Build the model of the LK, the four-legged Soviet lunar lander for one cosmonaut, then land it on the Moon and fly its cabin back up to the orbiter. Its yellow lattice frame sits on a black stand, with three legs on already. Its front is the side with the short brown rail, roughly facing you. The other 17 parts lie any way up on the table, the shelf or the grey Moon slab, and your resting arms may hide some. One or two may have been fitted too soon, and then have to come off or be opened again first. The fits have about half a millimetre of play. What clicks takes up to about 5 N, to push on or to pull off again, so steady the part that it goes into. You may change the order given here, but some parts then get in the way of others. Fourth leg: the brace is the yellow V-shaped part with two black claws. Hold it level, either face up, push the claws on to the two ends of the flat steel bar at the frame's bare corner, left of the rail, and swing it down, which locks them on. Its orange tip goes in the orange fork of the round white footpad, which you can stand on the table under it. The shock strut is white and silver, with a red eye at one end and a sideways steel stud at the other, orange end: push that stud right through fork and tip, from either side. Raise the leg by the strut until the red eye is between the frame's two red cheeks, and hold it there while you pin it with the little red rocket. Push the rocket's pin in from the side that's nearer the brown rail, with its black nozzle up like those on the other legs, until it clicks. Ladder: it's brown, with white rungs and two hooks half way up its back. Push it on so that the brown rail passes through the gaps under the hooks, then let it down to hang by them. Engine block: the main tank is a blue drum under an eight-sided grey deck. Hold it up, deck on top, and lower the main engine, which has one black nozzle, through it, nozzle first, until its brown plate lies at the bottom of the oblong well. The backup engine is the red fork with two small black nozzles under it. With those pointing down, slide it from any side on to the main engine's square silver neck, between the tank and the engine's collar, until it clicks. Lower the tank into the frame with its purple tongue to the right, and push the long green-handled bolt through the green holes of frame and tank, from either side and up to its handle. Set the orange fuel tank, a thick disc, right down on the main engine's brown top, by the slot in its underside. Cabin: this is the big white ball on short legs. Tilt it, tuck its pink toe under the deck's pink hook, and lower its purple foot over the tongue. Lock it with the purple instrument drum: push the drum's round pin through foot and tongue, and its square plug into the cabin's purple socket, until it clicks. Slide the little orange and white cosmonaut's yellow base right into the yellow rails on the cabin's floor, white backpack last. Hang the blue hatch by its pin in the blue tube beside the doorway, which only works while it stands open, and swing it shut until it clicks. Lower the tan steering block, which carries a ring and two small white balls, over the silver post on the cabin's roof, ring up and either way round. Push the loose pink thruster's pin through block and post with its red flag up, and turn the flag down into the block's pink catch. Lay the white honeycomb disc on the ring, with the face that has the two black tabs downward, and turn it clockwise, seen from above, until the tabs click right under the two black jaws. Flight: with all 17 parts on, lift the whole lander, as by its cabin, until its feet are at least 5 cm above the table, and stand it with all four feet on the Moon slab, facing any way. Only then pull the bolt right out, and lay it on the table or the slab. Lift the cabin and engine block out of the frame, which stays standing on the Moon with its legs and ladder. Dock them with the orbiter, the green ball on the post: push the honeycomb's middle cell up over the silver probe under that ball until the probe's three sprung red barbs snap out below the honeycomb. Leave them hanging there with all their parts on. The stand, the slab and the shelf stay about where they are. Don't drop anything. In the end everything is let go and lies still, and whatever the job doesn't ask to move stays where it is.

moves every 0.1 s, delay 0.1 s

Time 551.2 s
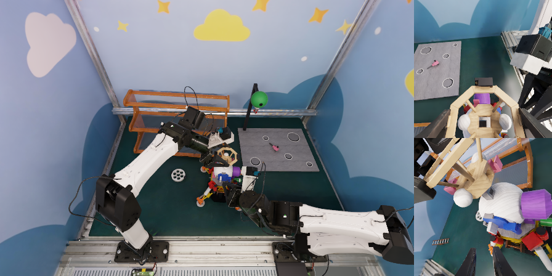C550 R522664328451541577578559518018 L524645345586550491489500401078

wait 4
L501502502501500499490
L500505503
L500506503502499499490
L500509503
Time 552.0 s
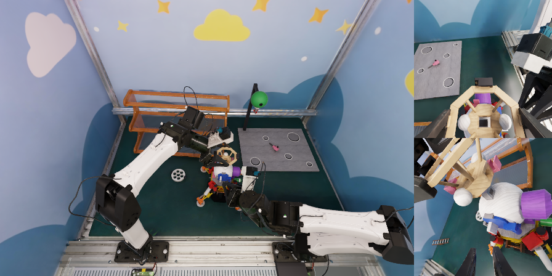C550 R522664328451541577578559518018 L524646346586550491490500401078

L500510502
L499507501501499500490
L499504501
hold
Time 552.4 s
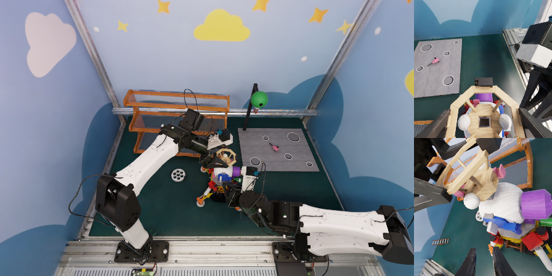C550 R522664328451541577578559518018 L523649347586551492491500400078

hold
hold
hold
hold
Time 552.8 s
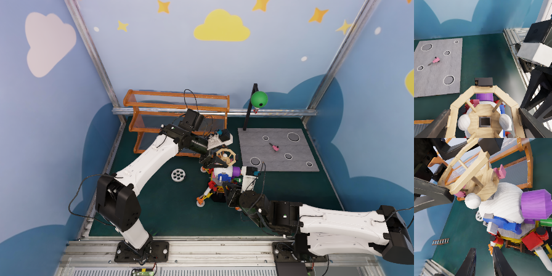C550 R522664328451541577578559518018 L523649347586551492491500400078

hold
hold
hold
hold
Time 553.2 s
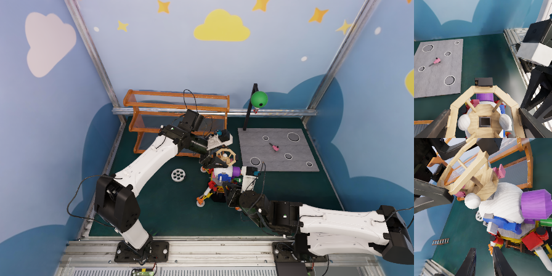C550 R522664328451541577578559518018 L523648347586550493491501400078

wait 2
L501503500
L501505500
L501507500
L501507500
L501507501500500499490
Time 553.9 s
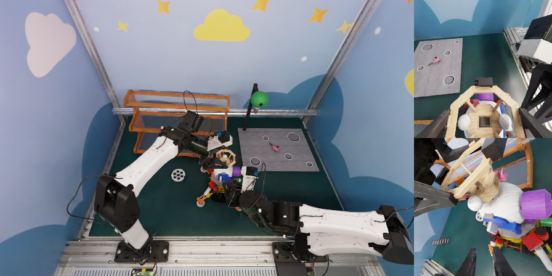C550 R522664328451541577578559518018 L523650347586550493491501400078

L501510501
L501512501
L500512501
L500507501
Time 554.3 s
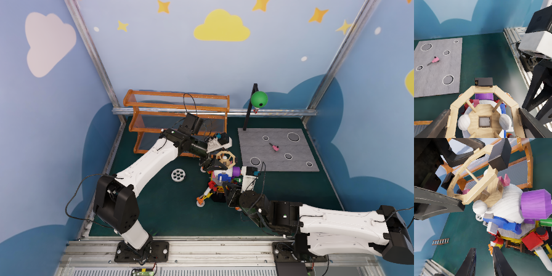C550 R522664328451541577578559518018 L523653346586550492491501400078

L500503501
L500503501
L500504501
L500504501
L500504501
L500504501
L500504501
L500504500
L500504500
L500503500
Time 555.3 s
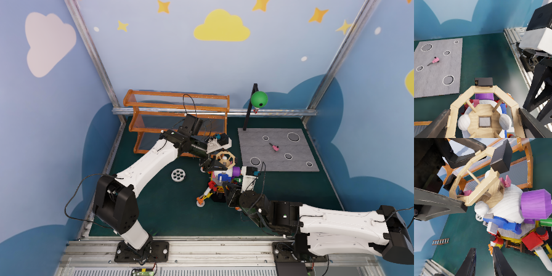C550 R522664328451541577578559518018 L523653346587549493491502400078

L500503500
L500503500
L500504500
L500504500
L500503500499500501516
L500503501499500501516
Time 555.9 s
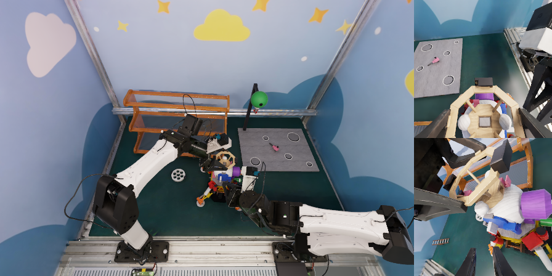C550 R522664328451541577578559518018 L523653346587549493491502400079

L500503500499500501513
L500503500
L501503500
L501503500
L500504498498501501500
L499505496497502502500
L494503495497502502500
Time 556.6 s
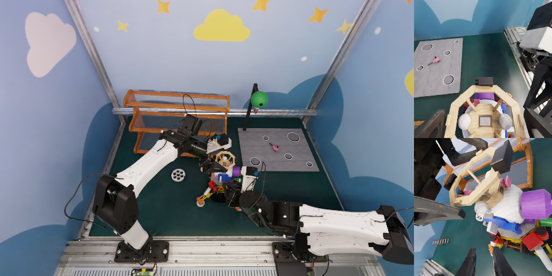C550 R522664328451541577578559518018 L523653346587549493491502400092

L490501494497502502500
L484496494497503501500
L481491492497504501500
L479482494499504499500
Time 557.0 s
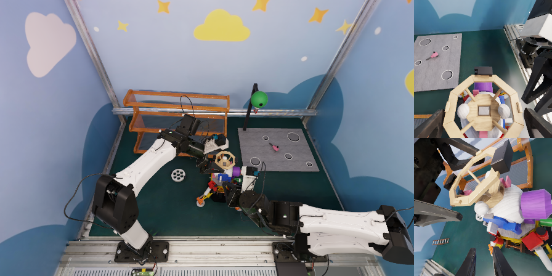C550 R522664328451541577578559518018 L518655347585552492492498400092

L478475496500504497500
L480473498502503496500
L483473499502502496500
L491479495502502496500
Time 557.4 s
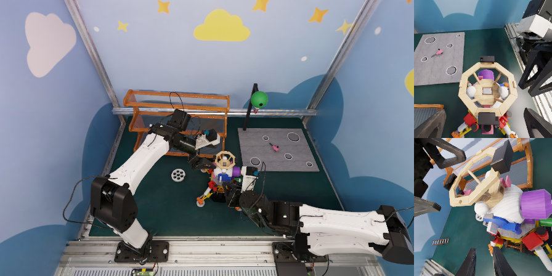C550 R522664328451541577578559518018 L511650349585552494493501400092

L497484493501503496500
R499503497499498499500 L501488491500503497500
R497505495499495497500 L502490492500503497500
R504511496498492493500 L502490492499503497500
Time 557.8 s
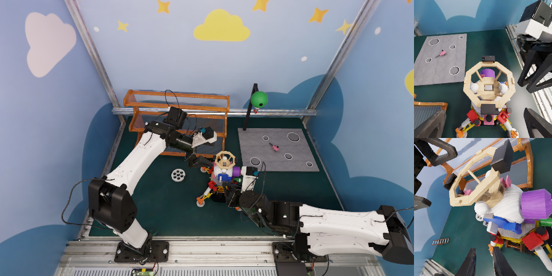C550 R522664328450541576578560519018 L510648349586551495493502400092

R513517497497489490500 L502490492499503497500
R531521505497490488500 L502490493500503497500
R545525510497490487500 L502490493500503498500
R547527513497490488500 L502490493500503498500
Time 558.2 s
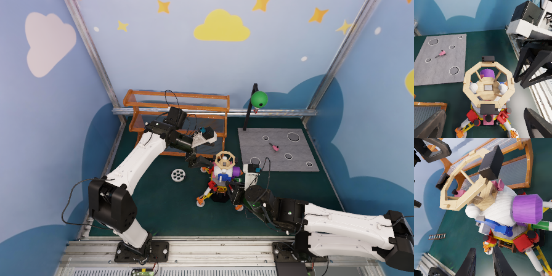C550 R530666332450545574581555521018 L510648349586551495493502400092

R541526513498489488500 L502490493500503497500
R533526513499487490500 L502490494500503497500
R530525515500486491500 L502490494500503497500
R530524520503486493500 L502490494500503497500
